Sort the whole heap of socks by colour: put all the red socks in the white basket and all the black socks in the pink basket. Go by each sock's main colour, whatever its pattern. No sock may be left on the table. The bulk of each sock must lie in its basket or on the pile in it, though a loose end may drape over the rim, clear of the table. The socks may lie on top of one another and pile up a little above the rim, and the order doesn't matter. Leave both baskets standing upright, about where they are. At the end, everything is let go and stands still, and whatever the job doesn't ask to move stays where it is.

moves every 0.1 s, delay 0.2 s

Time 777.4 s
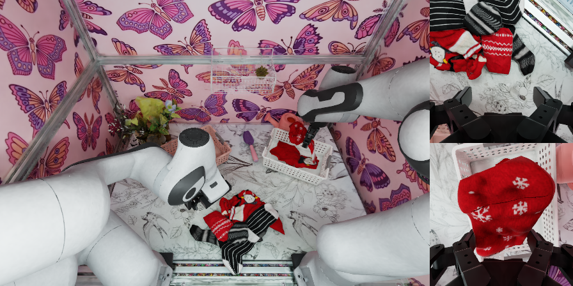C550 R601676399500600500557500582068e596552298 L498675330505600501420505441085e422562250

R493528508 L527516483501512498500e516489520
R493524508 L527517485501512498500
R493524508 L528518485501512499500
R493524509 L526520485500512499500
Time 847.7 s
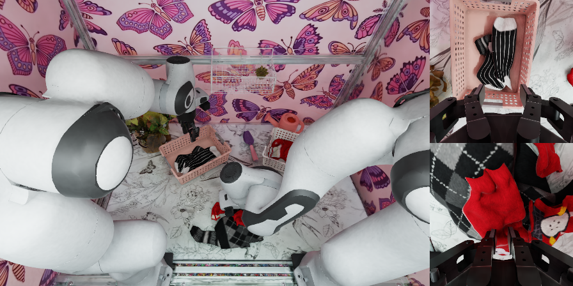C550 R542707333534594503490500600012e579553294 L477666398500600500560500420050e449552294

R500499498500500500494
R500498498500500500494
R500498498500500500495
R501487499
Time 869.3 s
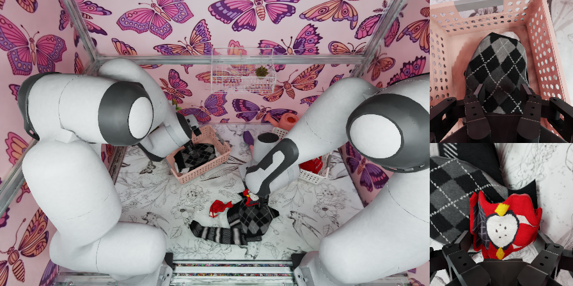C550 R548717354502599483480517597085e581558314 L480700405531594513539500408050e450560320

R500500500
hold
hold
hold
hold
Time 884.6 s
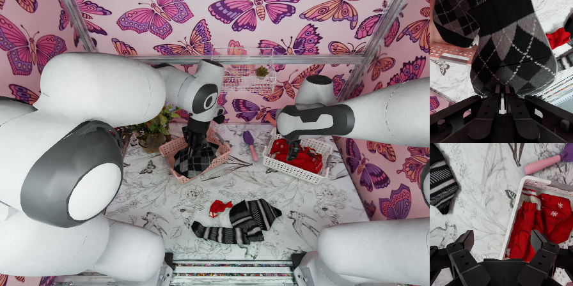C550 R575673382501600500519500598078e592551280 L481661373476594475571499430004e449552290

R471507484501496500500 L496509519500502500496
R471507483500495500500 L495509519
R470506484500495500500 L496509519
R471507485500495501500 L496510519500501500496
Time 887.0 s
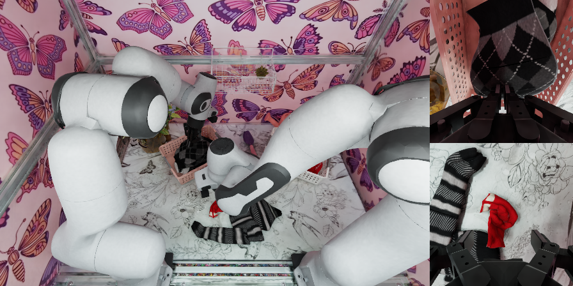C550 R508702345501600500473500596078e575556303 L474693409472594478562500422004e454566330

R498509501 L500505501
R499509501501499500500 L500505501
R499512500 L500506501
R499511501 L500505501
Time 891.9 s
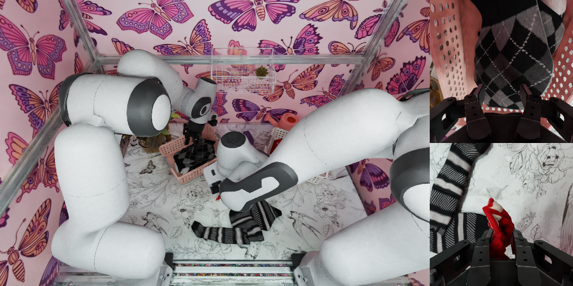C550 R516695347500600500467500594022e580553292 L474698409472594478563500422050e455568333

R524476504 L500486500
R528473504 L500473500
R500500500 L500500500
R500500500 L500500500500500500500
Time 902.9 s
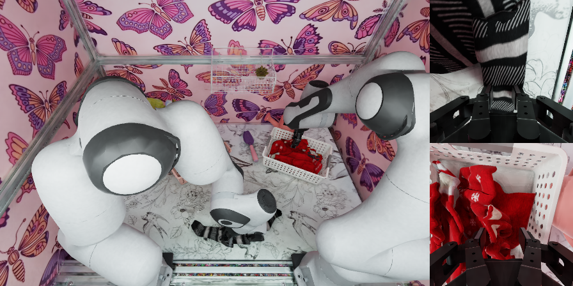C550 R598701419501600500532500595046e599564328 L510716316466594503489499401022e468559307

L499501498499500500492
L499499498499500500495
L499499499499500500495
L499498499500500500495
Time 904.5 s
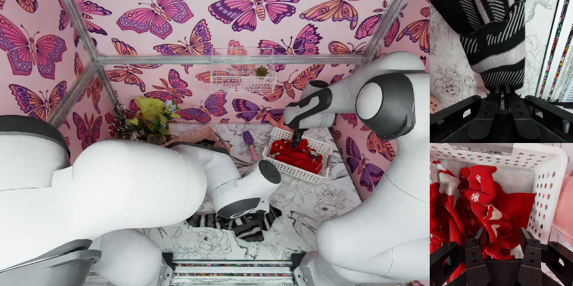C550 R598701419501600500531500595046e599564328 L507688322465594500501500400005e452553271

R500472499 L484475523500489500495
R501463494 L479471530499487501495
R502466490 L481472530499488501495
R504471485 L482474529499489501495
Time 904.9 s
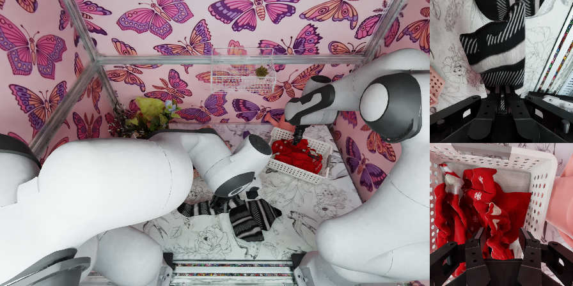C550 R598694419501600500532499595046e598562323 L500678331465594494516500401005e449553266

R504469483 L480474529500489501495
R504466477 L480472529500488501495
R505467473 L481472529500488501495
R507469467 L481473529499488501495
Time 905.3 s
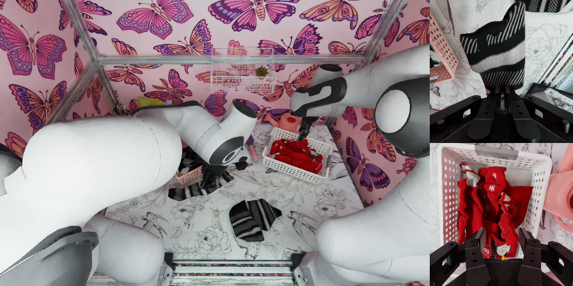C550 R600680413501600500532500595046e597556311 L492667344466593487534500406005e449553267

R508469464 L481474529499488501495
R505481478 L490485517499494500495
R501494494 L499495504
R499505504 L503502495
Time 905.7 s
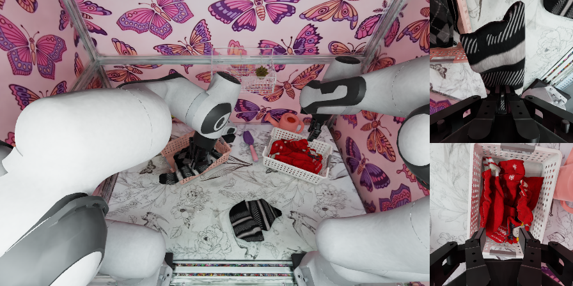C550 R602667400501600500532499595046e594552294 L485656356468593481550500413005e450553271

R499504503 L502501497
hold
hold
hold
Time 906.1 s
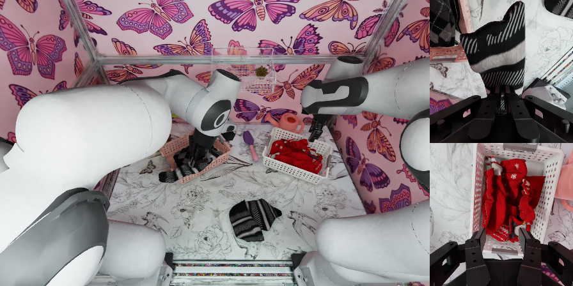C550 R602667399501600500532500595046e594551292 L485656356468593481550500413005e450553271

hold
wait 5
L500506512
L501512523501500499495
L502516531501500498495
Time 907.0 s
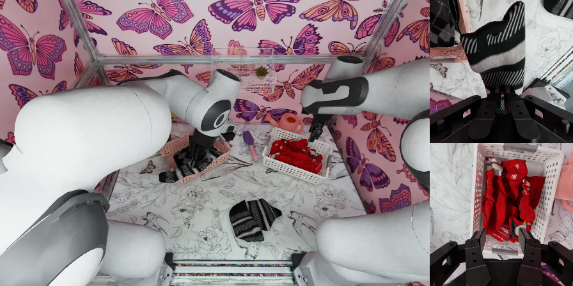C550 R602667399500600500531500595046e594551292 L485656357468593481550500413005e450553272

L503515530
L503513529501500499495
L503514530502499498495
L502515530
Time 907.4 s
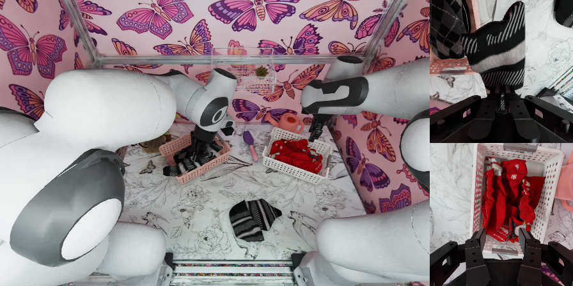C550 R602667399500600500531500595046e594551292 L486662368471594483549499413005e452552283

L501515529501500499495
L503514530501500499495
L503515530501500498495
L501515530501500498495
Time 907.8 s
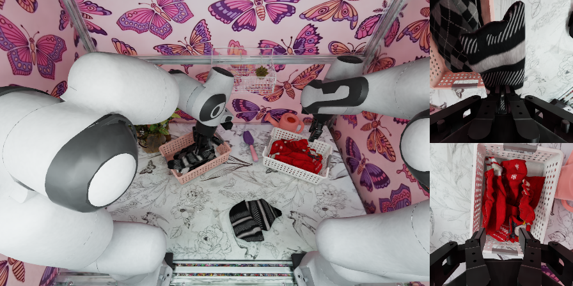C550 R602667399500600500531500595046e594551292 L487669380473595485550500413005e453553296

L502516529
L502519527501500499495
L502522525501500498495
L501525521502500498495
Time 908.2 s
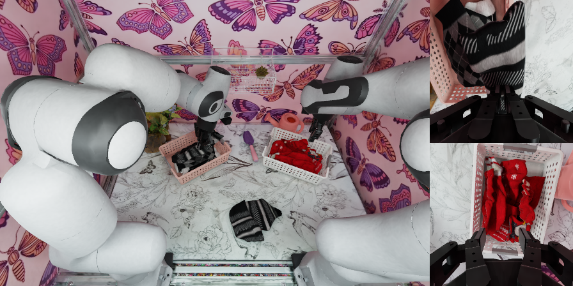C550 R602667399500600500531500595046e594551292 L488675392476596486550499413005e453555308

L500527518
L501530512
L501532508
L500529504
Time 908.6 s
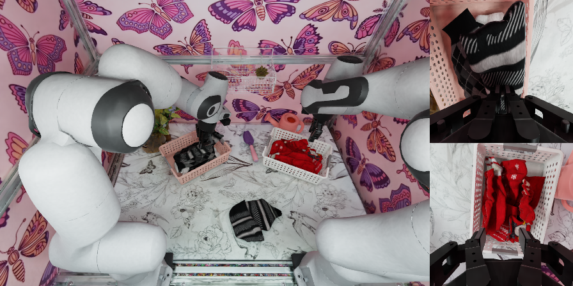C550 R602667399500600500531500595046e594551292 L489686399479597488550500413005e452559319

L500525502
L500514501
L500506501
L499499501500500500540
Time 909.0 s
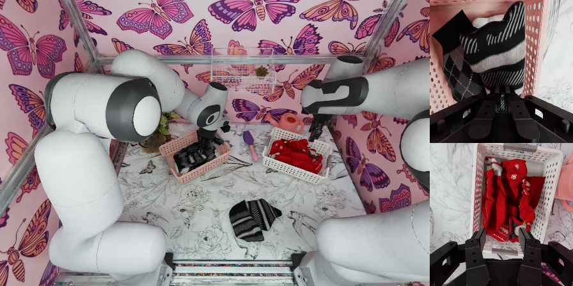C550 R602667399500600500531500595046e594551292 L489696400479597487550499413005e453563326

L499498501500500500540
L499499500500500500540
L499499499500500501534
L500482498500500501505
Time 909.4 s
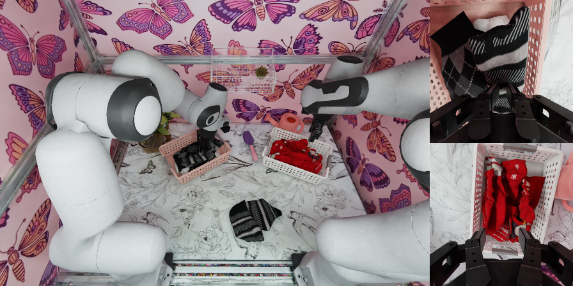C550 R602667399500600500531500595046e594551292 L489697401479597488550500413020e453563326

L500465498
L505457491499504499488
L508464484498509497500
L513481475498513494500
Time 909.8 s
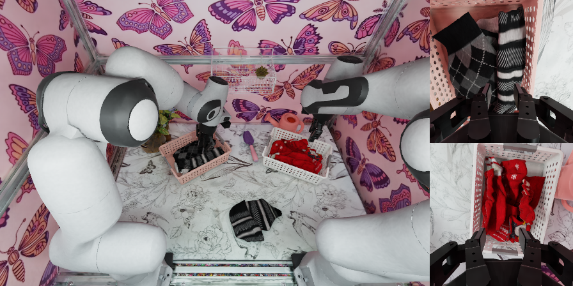C550 R602667399500600500531500595046e594551292 L489687400479597489549500413031e453560320

L513487472498516493500
L515494469498517493500
L517498469498517493500
L518504469498516492500
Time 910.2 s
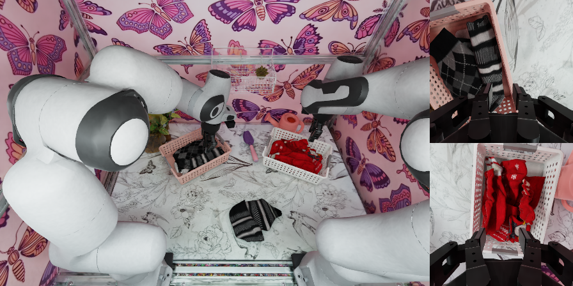C550 R602667399500600500531500595046e594551292 L495678390485598490529494404030e453555307

L517506469498516492500
L516506470498517493500
L517506470498517493500
L518506469498517493500
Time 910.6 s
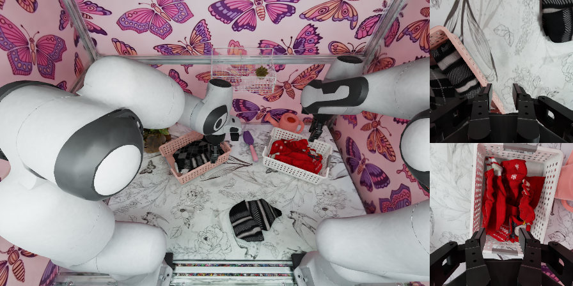C550 R602667399500600500531500595046e594551292 L502679377493599489502489401030e454553298

L517507469498517493500
L518507469498517493500
L518506470498516492500
L517506470498516492500
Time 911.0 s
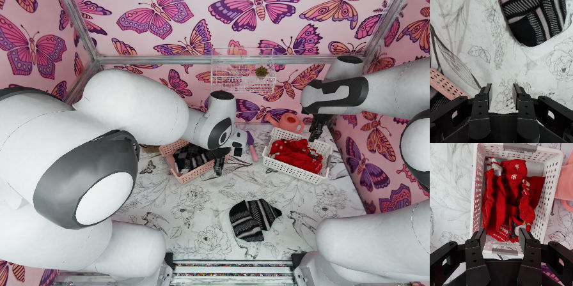C550 R602667399500600500531500595046e594551292 L509681364500599487475488404030e454552291

L517506469498517493500
L518506469497517493500
L519506469497517493500
L517507471498517492500
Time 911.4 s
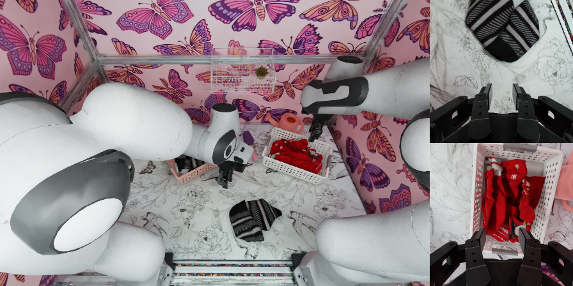C550 R602667399500600500531500595046e594551292 L516684351507598483450489414030e454552286

L517509470498517492500
L517512470498516493500
L517514471498516493500
L517518474498517493500
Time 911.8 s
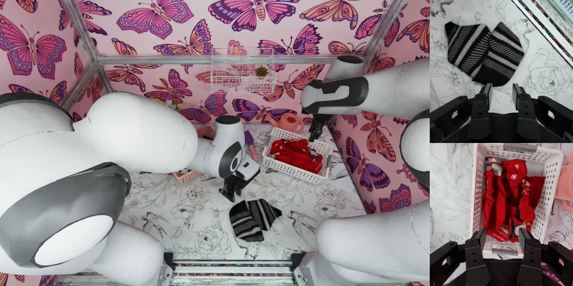C550 R602667399500600500531500595046e594551292 L523687339512597477429493430030e454552285

L515522475497517493500
L511525483497515493500
L508524490498512494500
L505520495499510495500
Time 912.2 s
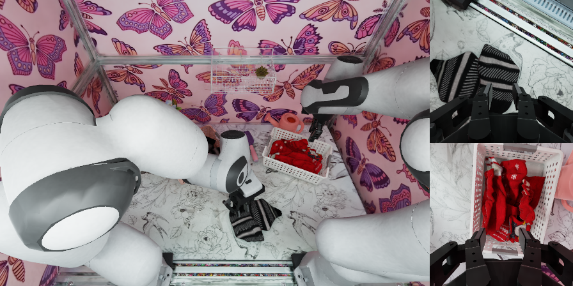C550 R602667399500600500531500595046e594551292 L529694328515594471413499451030e457553290

L504510496499506497500
L503509498
L502510499500502500500
L502513499
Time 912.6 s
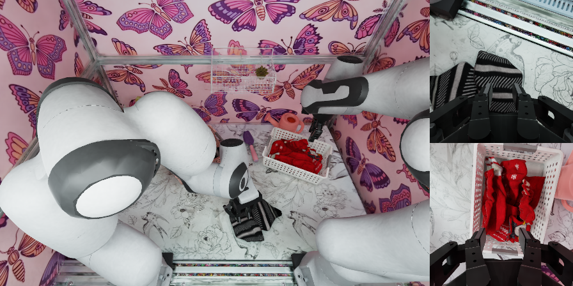C550 R602667399500600500531500595046e594551292 L530701326517593467408503462030e462555298

L502511499499502499500
L502508500
L501508499
L502508500500501500500
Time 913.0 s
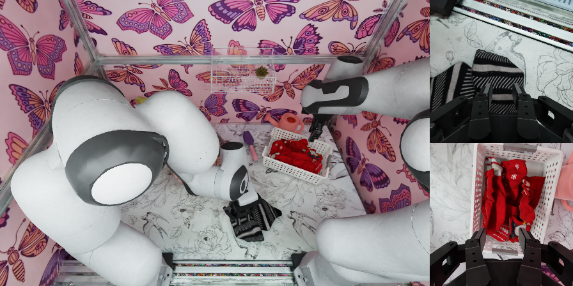C550 R602667399500600500531500595046e594551292 L530705326517593467407504464030e464556302

L502508499
L502505499
L501503499
hold
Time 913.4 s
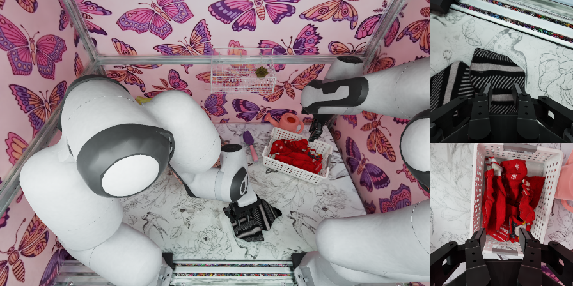C550 R602667399500600500531500595046e594551292 L530708326517593467407504465030e465557305

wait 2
L501503500
L501506501
L501506502
L500506502499500500500
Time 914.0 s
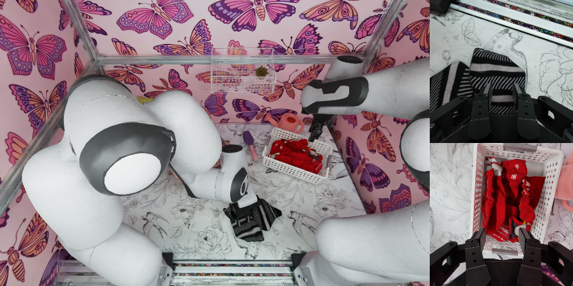C550 R602667399500600500531500595046e594551292 L531709325517593467406504465030e466558306

L501505502
L500504501
L500504501
L500504500
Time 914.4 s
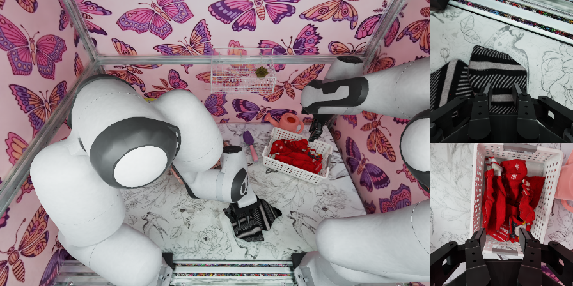C550 R602667399500600500531500595046e594551292 L531711326517592466407504465030e467559309

L500506500
L500506500
L501506501
L500505501
